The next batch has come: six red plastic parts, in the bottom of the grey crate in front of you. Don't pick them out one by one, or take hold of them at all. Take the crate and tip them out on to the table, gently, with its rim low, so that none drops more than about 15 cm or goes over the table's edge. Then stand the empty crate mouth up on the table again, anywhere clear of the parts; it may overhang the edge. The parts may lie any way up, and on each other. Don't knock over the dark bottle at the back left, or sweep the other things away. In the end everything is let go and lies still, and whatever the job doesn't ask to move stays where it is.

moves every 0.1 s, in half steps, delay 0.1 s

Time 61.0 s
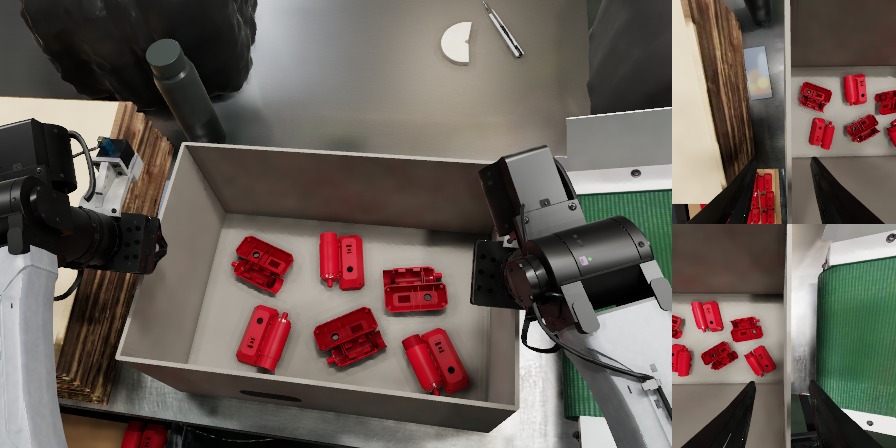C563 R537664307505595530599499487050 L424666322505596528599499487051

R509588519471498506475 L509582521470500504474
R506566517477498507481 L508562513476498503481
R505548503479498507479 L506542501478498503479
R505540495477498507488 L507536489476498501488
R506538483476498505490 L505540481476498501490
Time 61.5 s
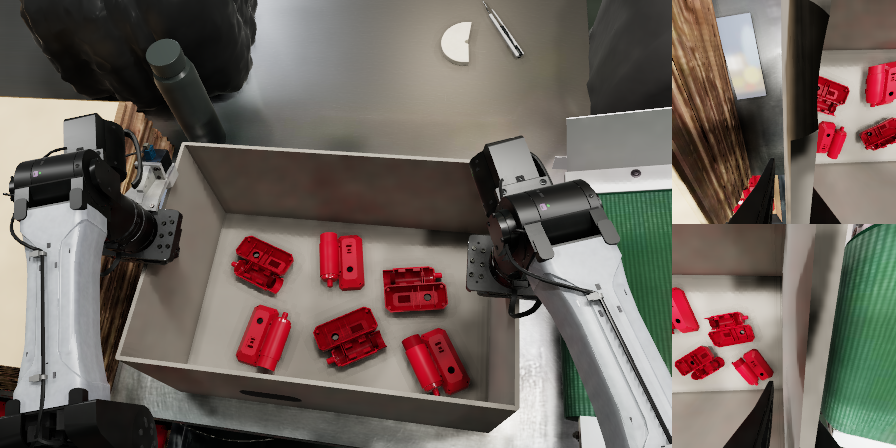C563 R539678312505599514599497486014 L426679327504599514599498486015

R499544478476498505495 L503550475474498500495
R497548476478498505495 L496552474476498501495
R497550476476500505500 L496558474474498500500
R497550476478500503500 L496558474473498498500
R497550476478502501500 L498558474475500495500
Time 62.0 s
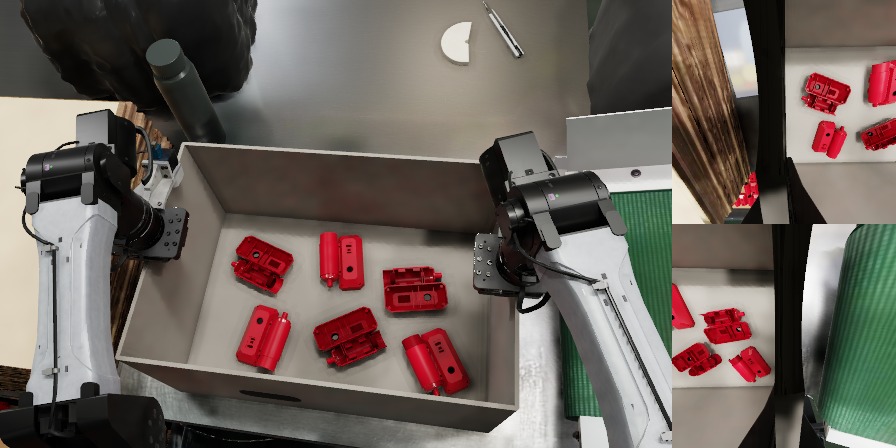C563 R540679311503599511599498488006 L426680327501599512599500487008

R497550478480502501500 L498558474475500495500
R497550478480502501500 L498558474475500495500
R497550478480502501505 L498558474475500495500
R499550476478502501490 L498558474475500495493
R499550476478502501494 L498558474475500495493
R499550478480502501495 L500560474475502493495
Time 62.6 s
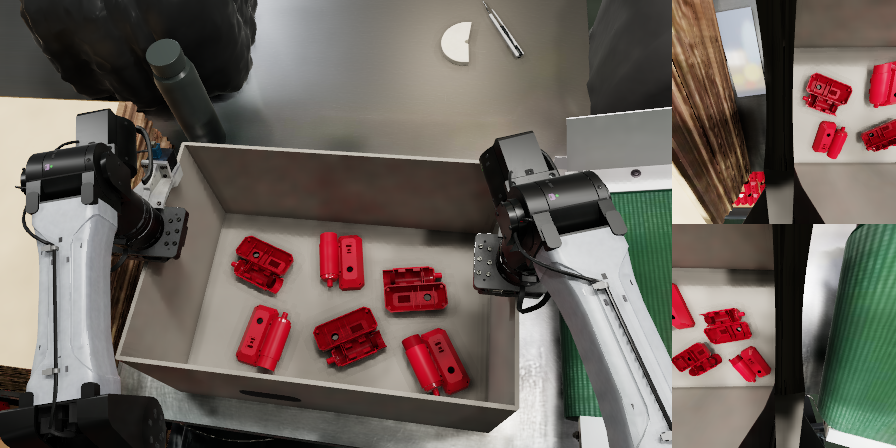C563 R540679311503599511599498488006 L426679327501599512599501488006

R499550478480502501495 L501560476475502493495
R499550478480502501495 L501560476475502493495
R499550478478502499495 L500560474475502493495
R499550478478502499495 L500560474475502493495
R499550478480502501495 L501560476475502493495
R497550478480502501495 L501560476475502493495
R497550478480502501495 L501560476475502493495
R499550476480502501495 L501560476475502493495
R499550476478502501495 L501558476475502493495
R499550476478502501495 L501560476475502493495
R491514491495502509495 L528522480486506490495
R483478506511500519495 L555484486496512484495
R462436505522498525495 L572442484509516477495
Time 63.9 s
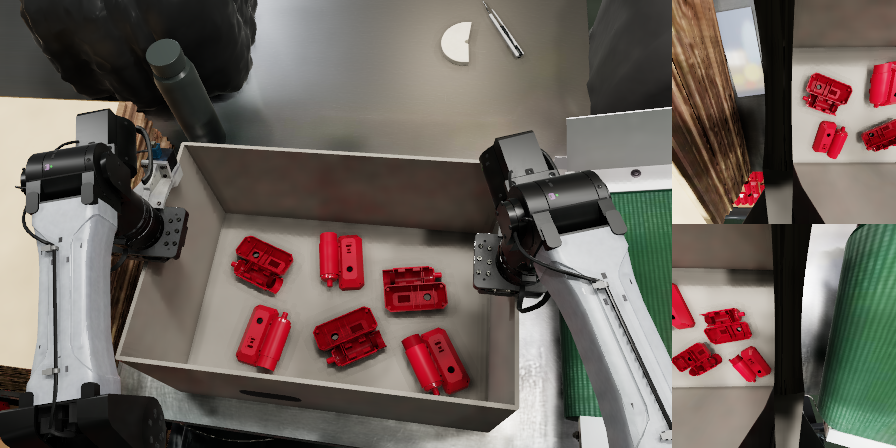C563 R540679311503599511599499487006 L426679327501599512599501488006

R442394504535494532495 L586398480520518471495
R422354503549490534495 L605362469531522461495
R401314502564486540495 L621326457540526452495
R389276517585486543495 L629286466559532447495
R378256535601482547495 L636264479573536444495
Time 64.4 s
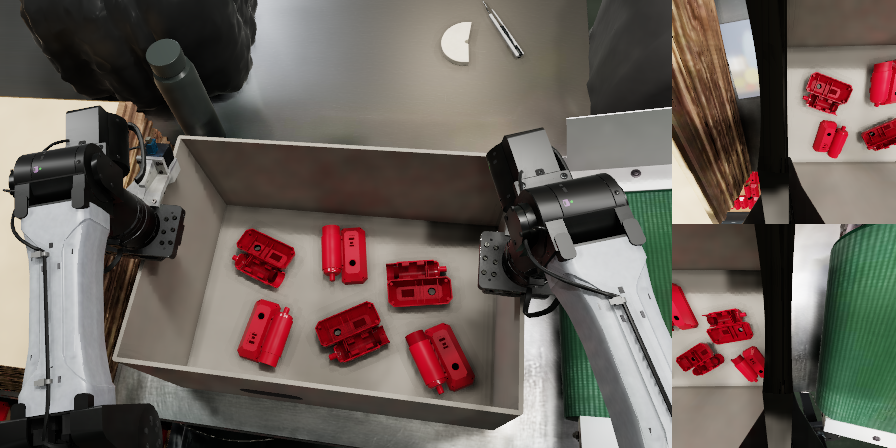C563 R540667309504598521599499486006 L426670326503598521599500486006

R377264547609484546495 L637276499581542444495
R379276559613486545495 L642294517585548446495
R381288571617486544495 L646312534587556446495
R382288583621484544495 L650314546592560449495
R384284595627482543495 L655308557598562450495
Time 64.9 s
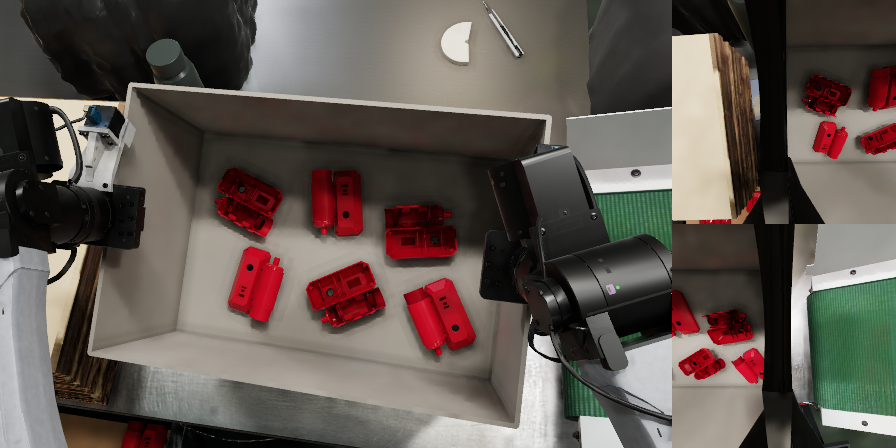C563 R539649308510585552598500481006 L425651330509585552598500481006

R387270600633480542495 L660294563607566453495
R388258608641478541495 L667276572613568454495
R388244612649474540495 L674254579622572459495
R391234618657470539495 L681232584632574462495
R393224618664466536495 L689214583641574466495
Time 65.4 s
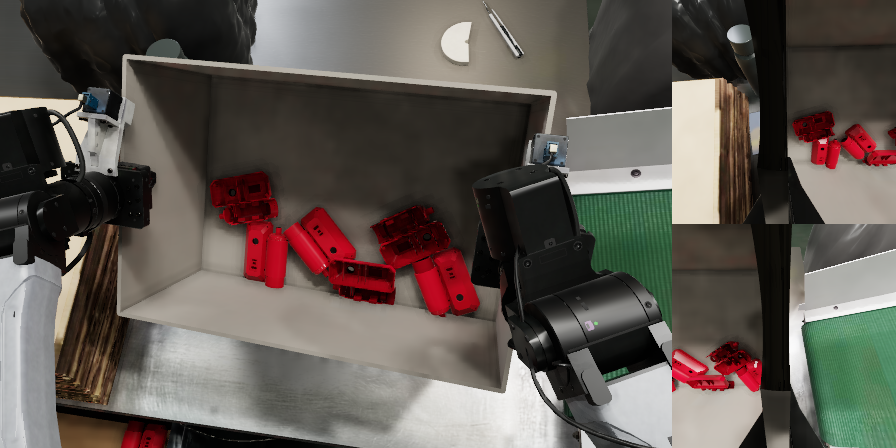C563 R540646317519569570597496478006 L428652344519568571597497478006

R395224613668460535495 L696204576645574470495
R396222609674454531495 L701196567652574475495
R397232605672452529495 L706202560650574477495
R401242600671448525495 L713212553650576477495
R400262593661448522495 L716232547641576481495
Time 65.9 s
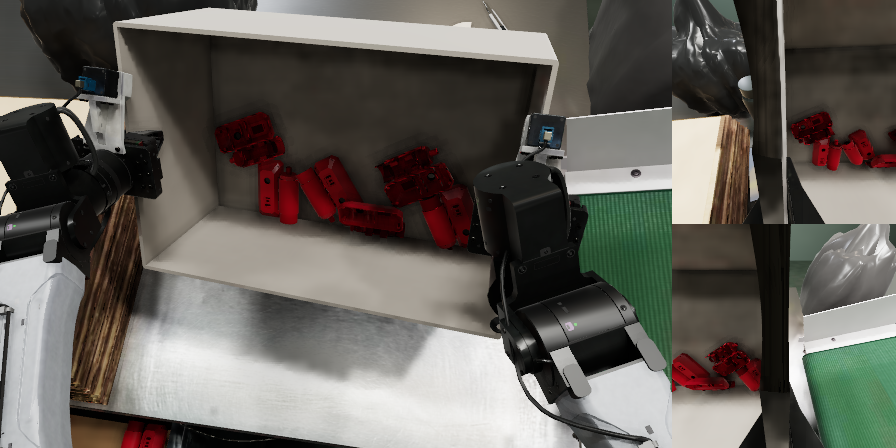C563 R541643328522550584597497477006 L429647356521548585597499477006

R399282587650448522495 L720250542633578484495
R395286573640446521495 L716256529625576485495
R389290562632444522495 L710260513617576488495
R382292553626442523495 L700258499612574493495
R377292543621440526495 L692254484606572495495
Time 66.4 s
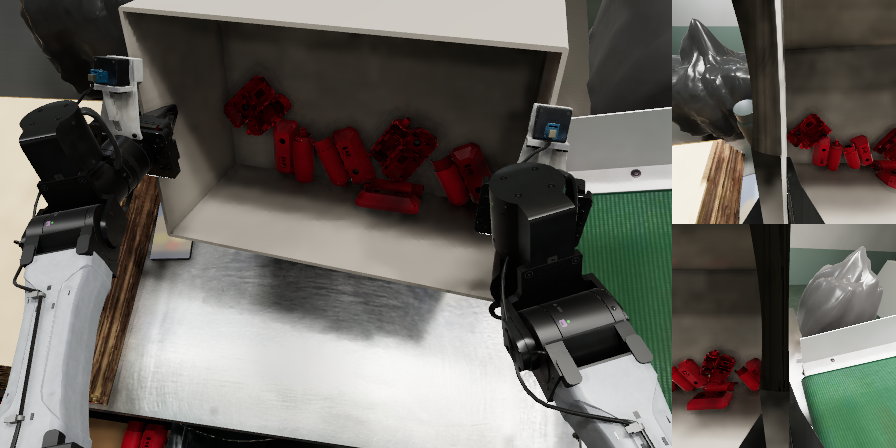C563 R544642335525535590597496475006 L433648366524533591597497475006

R371290532615438527495 L686248470601570498495
R370284522609438527495 L684240458597570501495
R369280514605438528495 L683240453593570501495
R370278510601438527495 L685244448589570502495
R370280506596438525495 L684254444585570502495
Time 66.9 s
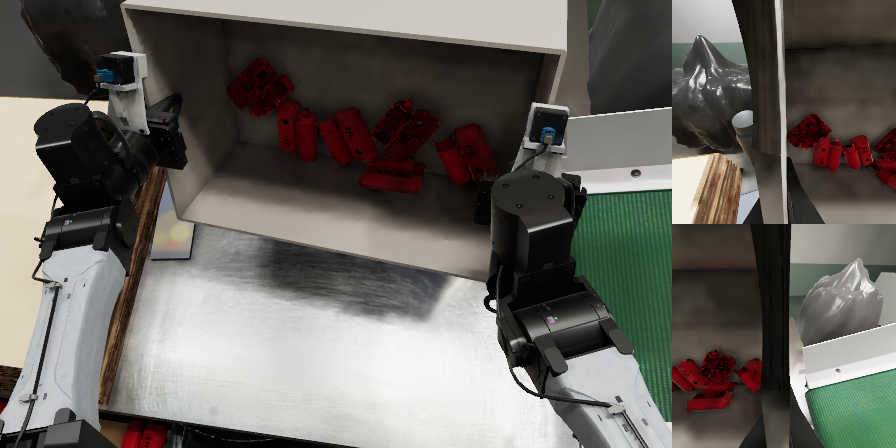C563 R544643339525526593597498475006 L433646369524525594597500476006

R371282502592438526495 L686262442581570503495
R370282498588438524495 L688266442577572502495
R372282493586438524495 L688268440577572502495
R372282493586440524495 L690268440577572502495
R372282491584440525495 L690268440577572502495
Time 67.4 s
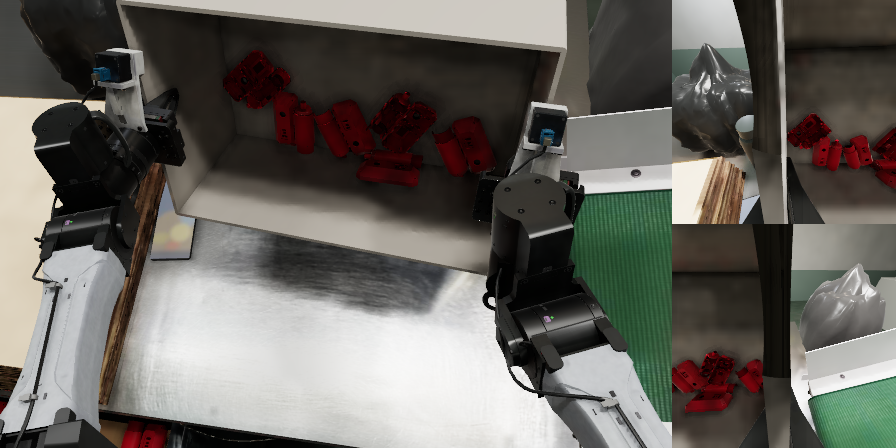C563 R544643340524524594597499475006 L433645370523523595597500476006

R372282491584440525495 L690268440577572502495
R372282491584440525495 L690270440575572502495
R372282491584440525495 L690270440575572502495
R374252491608438519495 L694244441597572501495
R376224491629436514495 L696218443617572498495
R376222495646434506495 L702214444635570496495
R378228495658434500495 L708208441651570497495
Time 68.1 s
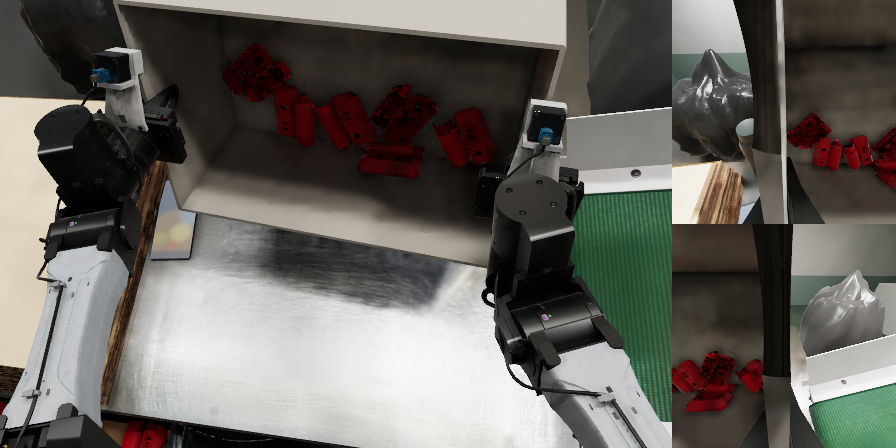C563 R544642342524517595597498476006 L433644372523517596597499477006

R376242497665432495495 L712216440659568496495
R375256501672430490495 L716222442669566495495
R376276505678430486495 L723236445675566494495
R376292509681430481495 L729246448683564493495
R374304509683430479495 L733254446685564495495
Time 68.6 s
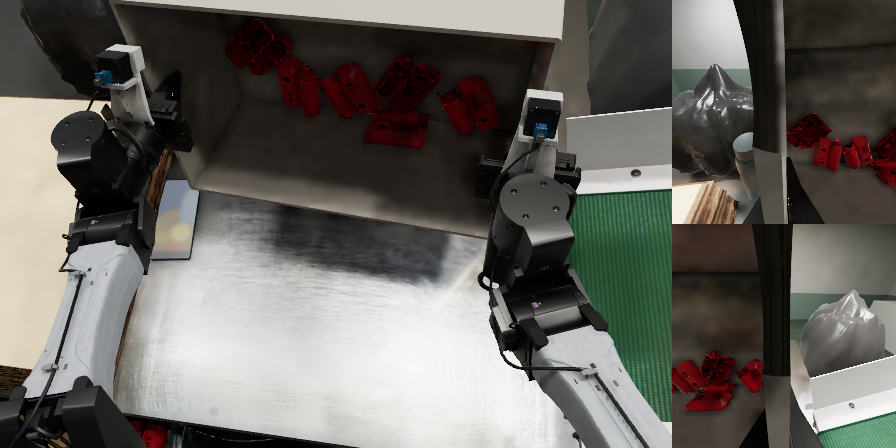C563 R545641348524504597597496476006 L433645377523503597597498477006

R374314507684430475495 L736256443689564494495
R371312502682430475495 L737248435691564494495
R368306496682430475495 L736238425693562496495
R365296486680430473495 L732228411691562496495
R363286476678430471495 L731224402689562496495
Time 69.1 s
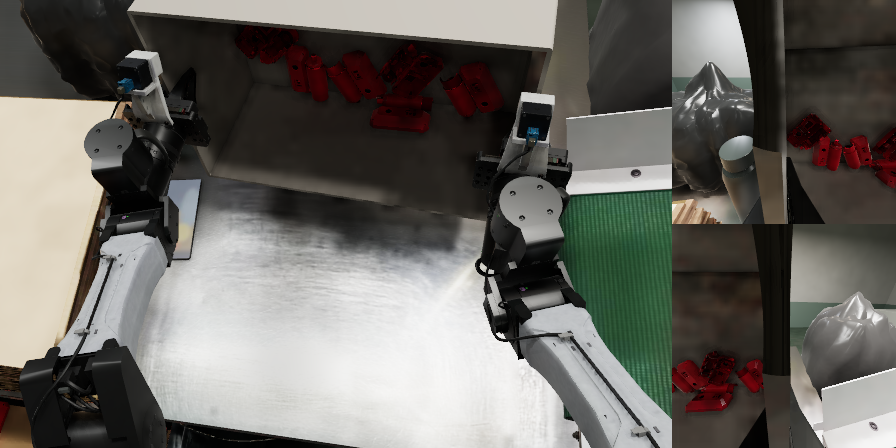C563 R546648356523494597597497477006 L435651385522494597597498478006

R362282463672432470495 L731226391683562497495
R364280450664434471495 L732232381677564498495
R364282436657436470495 L733238371670564501495
R362282422647438470495 L731244361662564502495
R358280410639438469495 L730248351652564505495
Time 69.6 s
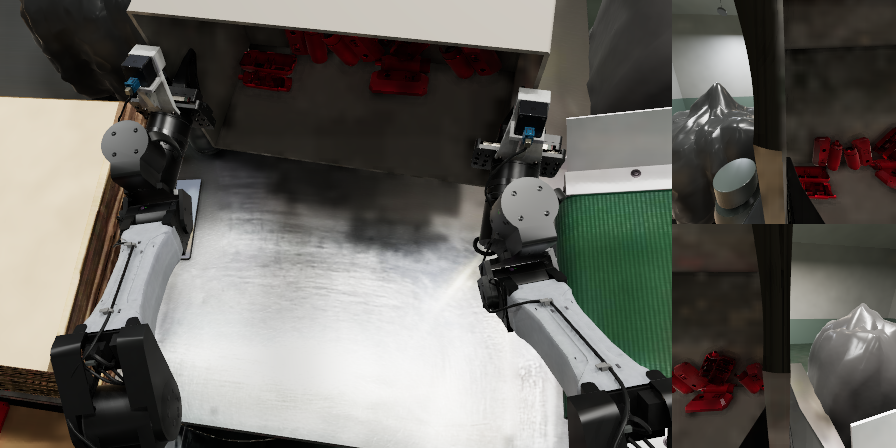C563 R547649365521475595598500478006 L435648392520475595598501480006

R355276399629440470495 L726248342644564508495
R351272389619440469495 L723242330637564511495
R348264382609442469495 L720234322629562513495
R344260380599440470495 L714222313624560517495
R341264385595438473495 L710212308622556520495
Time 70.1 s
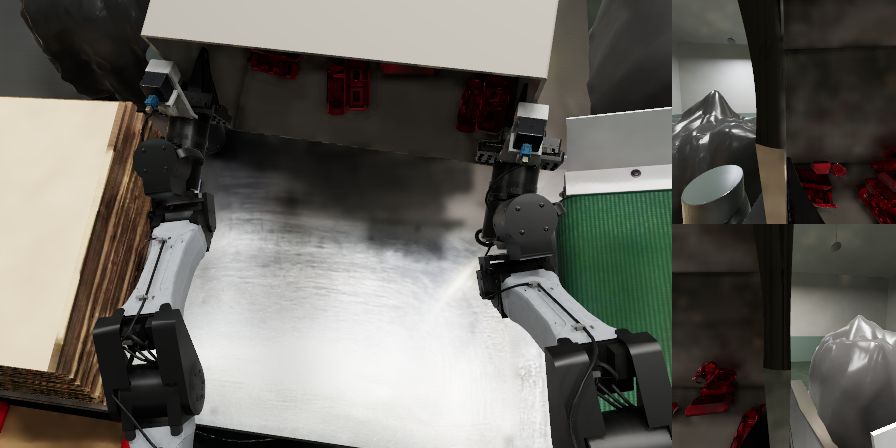C563 R549651367520460589597498477006 L437652395519460589598499478006

R339272387591438475495 L707208306620554524495
R338282391587438474495 L707214306620554524495
R340294395583438474495 L708224308616554524495
R339306401579438475495 L708236308615554527495
R340320405575438473495 L706246308613552527495
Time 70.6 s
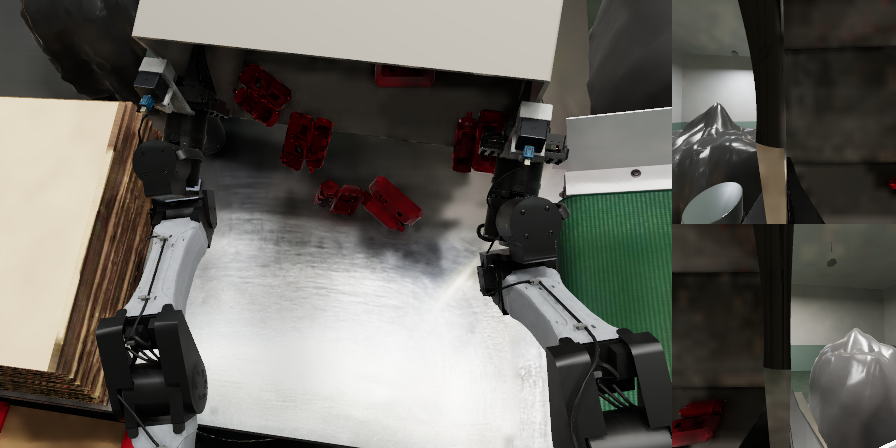C563 R549645366519452586597498477006 L437645393518452586598499479006

R340328409571440474495 L706254310611552527495
R340336411567440473495 L706262310609552527495
R339342415565440473495 L708264310609552527495
R339346417563440473495 L708268310609552527495
R339348419563440473495 L708268310609552527495
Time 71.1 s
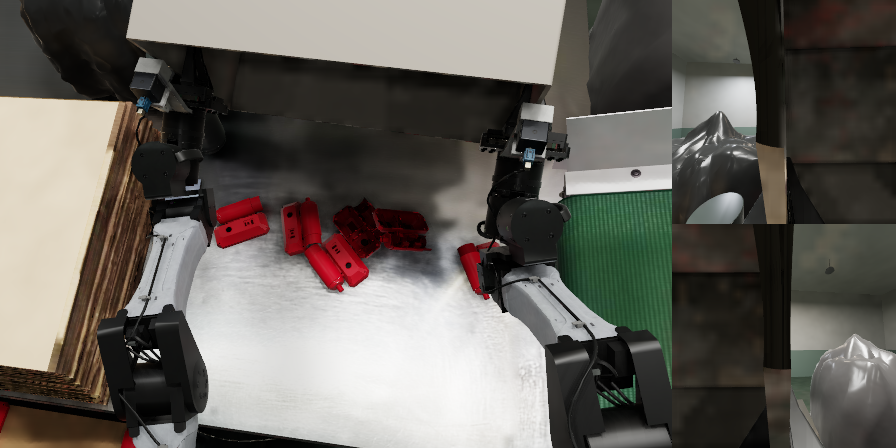C563 R549643365519448583597499478006 L437643393518448583598500479006

R339350419561440473495 L708268310607550528495
R341350417559440474495 L708268308607550530495
R341348417559440474495 L710266308605550530495
R341348417559440474495 L710266308605550530495
R341348417559440474495 L710266308605552530495
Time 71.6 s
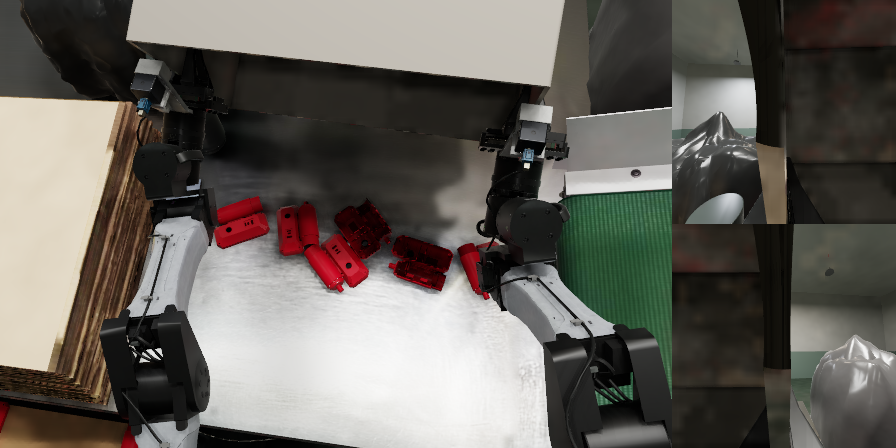C563 R549643366518447583597499478006 L437643393518447583598500479006

R341348417559440474495 L708266308605552530495
R341348417559440474495 L708266308605550530495
R341348417559440474495 L708266308605550530495
R343352413547438477495 L710288326583552533495
R342356411536438483495 L710310342562554538495
R344358396513436490495 L705306332540554543495
R346338382500436498495 L700276327525558547495
R343300360499434506495 L688230311520560546495
R340268352506434513495 L673188303526562543495
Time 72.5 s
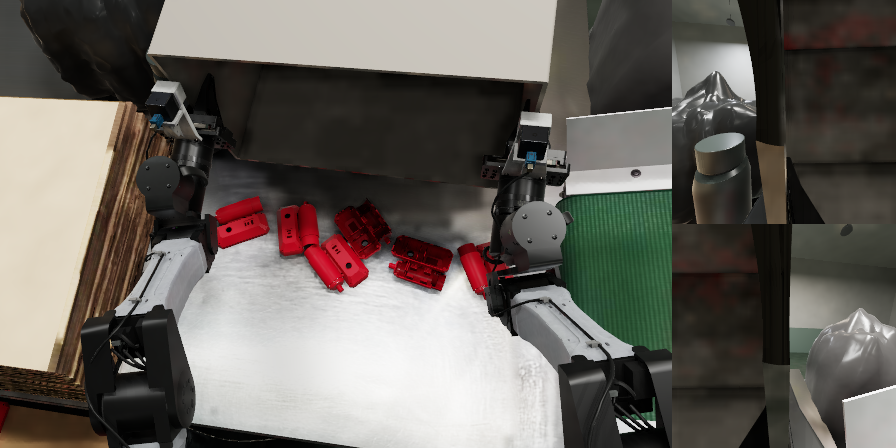C563 R550656360519481596598494479006 L438662386519482596598496480006

R335256375530434514495 L668172325549564536495
R337262375531434518495 L658184329547564530495
R345284372519436522495 L654220325532566526495
R350310351501436524495 L647260304509564525495
R355318344492438529495 L640276297499566522495
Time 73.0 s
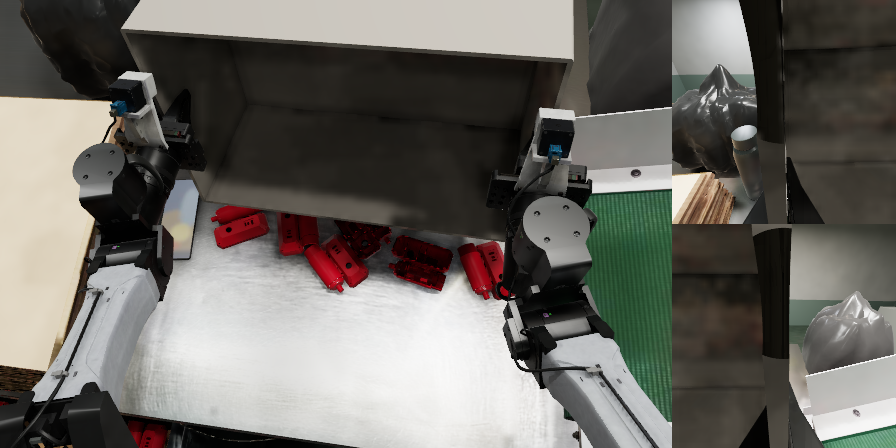C563 R547643342519508598598497481006 L435646366519508598598499481006

R361326343491442534495 L631290296494564517495
R364332351489444538495 L623308295491564511495
R366344363489446538495 L618336302486562504495
R373358372490450544495 L617352312484560498495
R378380379490454548495 L617374322483558494495
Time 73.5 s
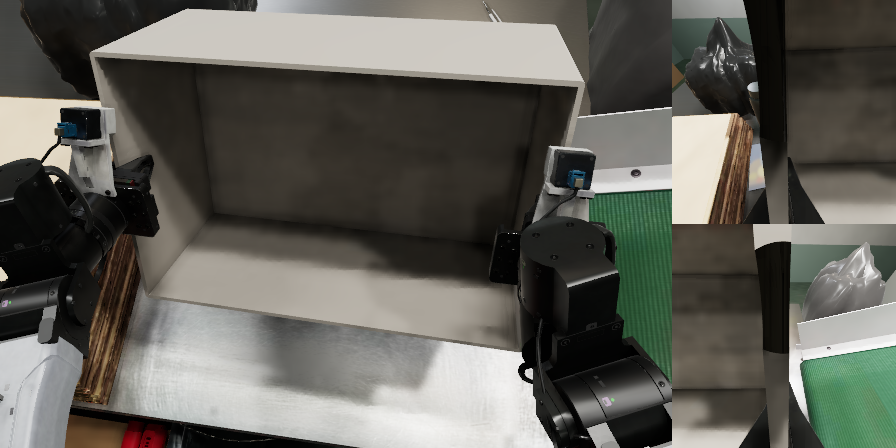C563 R542639315515547587599499484006 L429642335516548586598499483006

R383396387491456552495 L615396325480554489495
R381414399489458554495 L607420328476550485495
R379430412488458556495 L602438334472544484496
R377448426486460558495 L597460343467540480496
R374466437484462563495 L594482350463534479496
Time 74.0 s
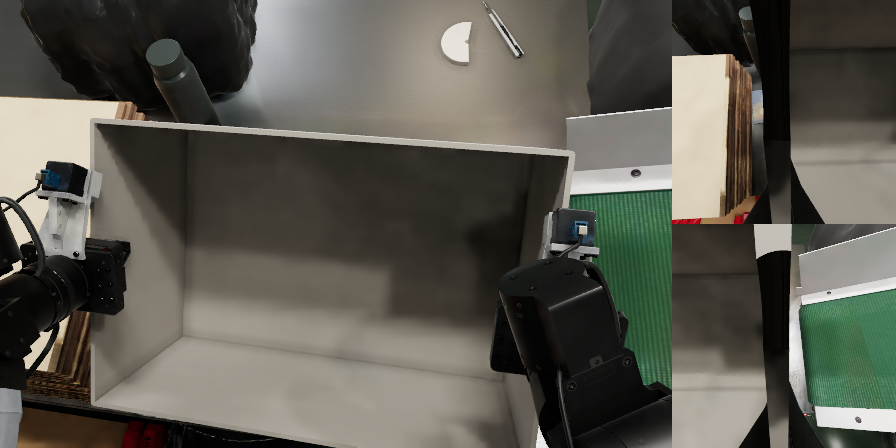C563 R539645290511577563599499485006 L426647309512578562599498484006

R372490453484462563495 L590508364458530475496
R370508467483464565495 L586528377456524474496
R370526494485466565495 L585546401456522472496
R373544514487468564495 L586564423455520470496
R377548529491472564495 L589564443459518469496
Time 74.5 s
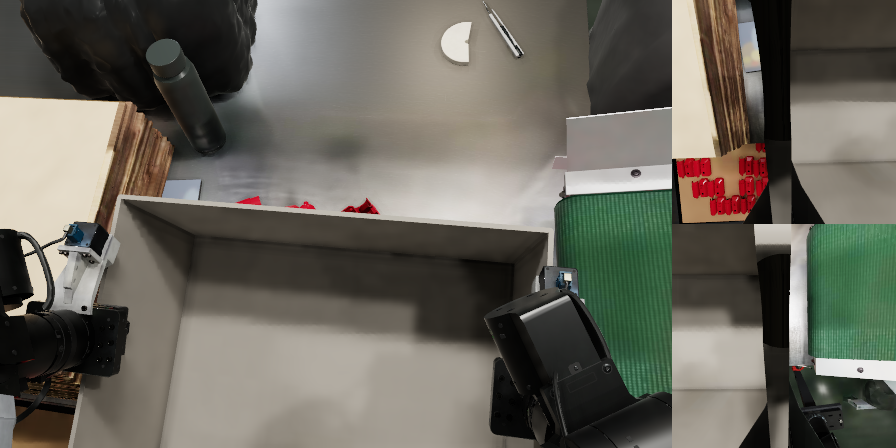C563 R537659275505594533599500487006 L423662291506595531599498486006

R382546540494476561495 L596562461463518465496
R388522552510480561495 L601540472479518463496
R389504562524482559495 L602518480492516459496
R407494557529486550495 L587502486503514465496
R424492551528490543495 L572494492506512473496
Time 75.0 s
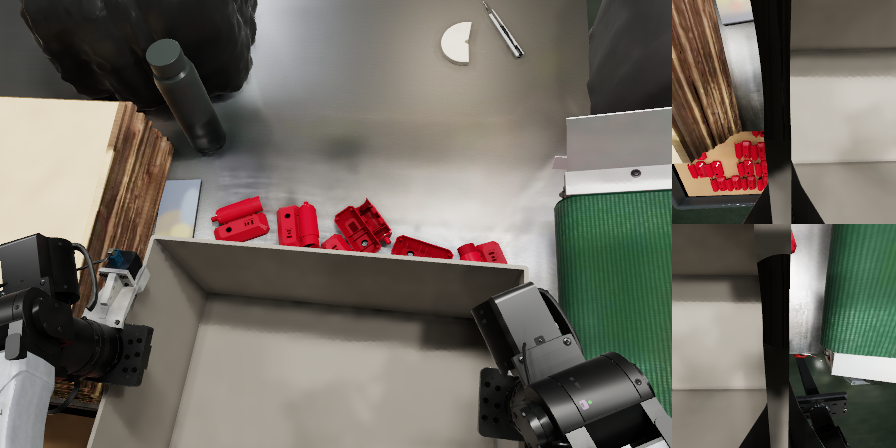C563 R536674274503598517599499486006 L422677289504599515599498486006

R450500533518494530495 L551496491503508481496
R474510518509498519495 L531498492501504490496
R492516501501500510495 L516504488495502497495
R510524486492502499495 L502516486492500501496
R510518486494502499495 L504516485494500499496
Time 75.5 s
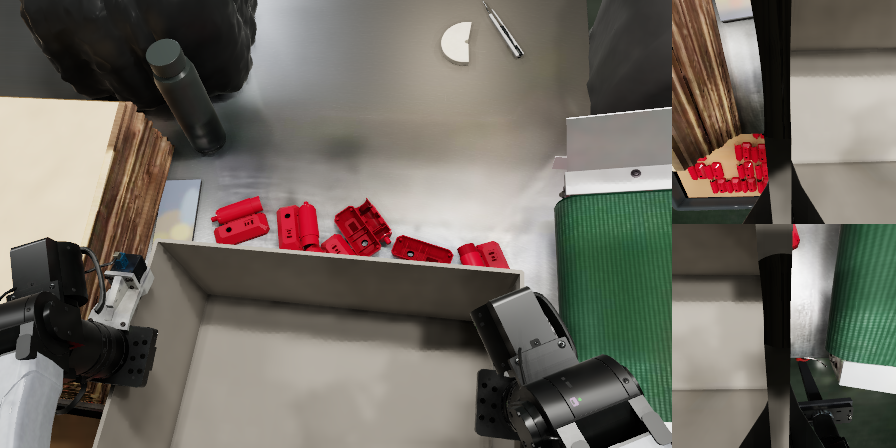C563 R536678274502599517599500487006 L422679289503599515599499486006

R510518486494502499495 L504514485494500499495
R506518487492502501495 L506514485492502499496
R506518487492502501495 L508516485492502497495
R506518485492502501495 L508516485492502497495
R506518485492502501495 L508516485492502497496
R506518485492502501495 L508516485492502497496
R506518485492502501495 L508516485492502497495
R506518485492502501519 L508514485492502497519
R504518485492502501519 L508514485492502497519
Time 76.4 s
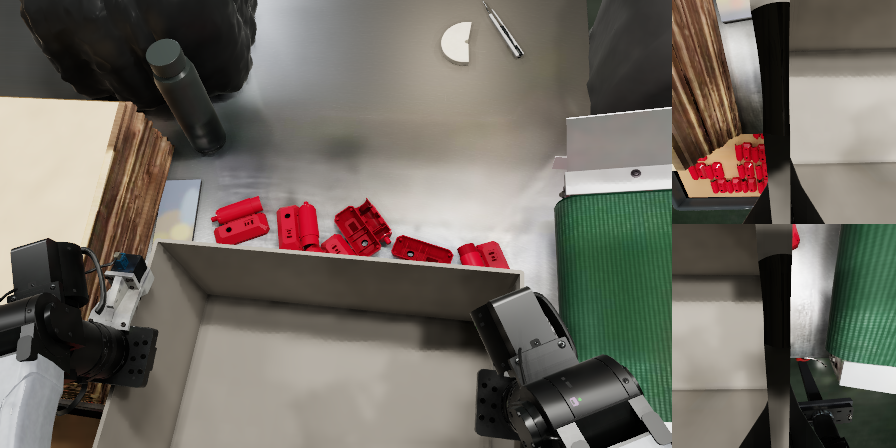C563 R536678274502599517599500487009 L422679289503599515599499486009

R504518485492502501514 L508514485492502497514
R505510491 L505504491
R503506494 L505504491
R503506494 L505504491
R500478488504500497515 L504478487502500498515
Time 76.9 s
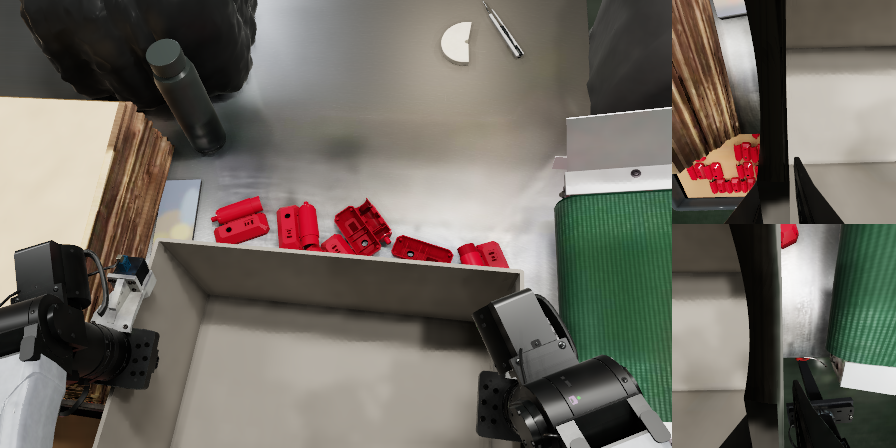C563 R537679274502599516599500486023 L422680289503599515599499486023

R500450482510500497515 L502450482510500497515
R495406476522498495522 L499408476520500497522
R493364477536498495514 L496364474534500495515
R492334485546498496522 L494332483548498497522
R498330482548500493515 L498324484552500497515
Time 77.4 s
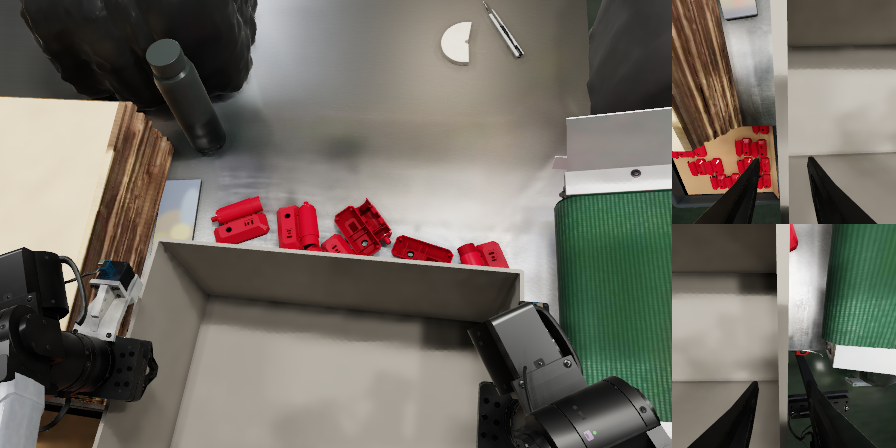C563 R534665269502597526599502488059 L421667285504597523599499487059

R506384485531504492507 L506376487536502495508
R511438488517504492500 L509430495522504495500
R515474494507506493500 L512470500511504494500
R510480499507504495500 L506478503510502497500
R506480503510502497500 L503478508512500498500
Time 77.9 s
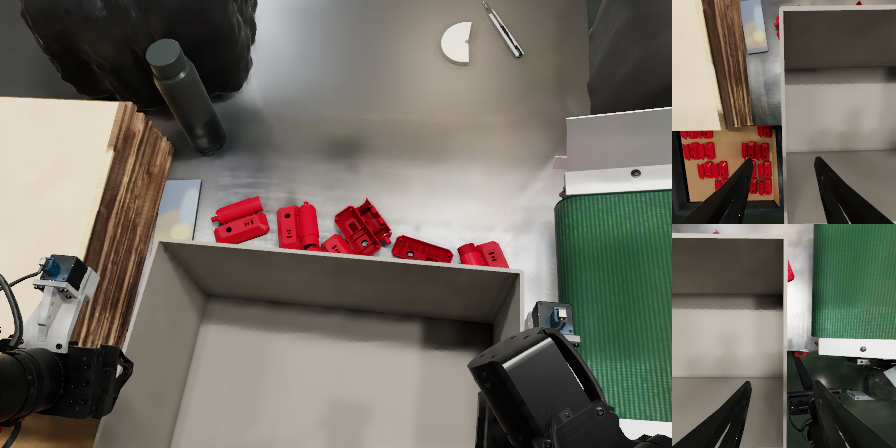C563 R535653267504594534599500487066 L421655282506594533599498486066

R503478508512502498500 L501476508512500498500
R501478508510500499500 L499476508512500500500
R499480506508500501500 L499478508512500502500
R500488502506500501500 L499482506510500503500
R500496500 L499486504506500503500
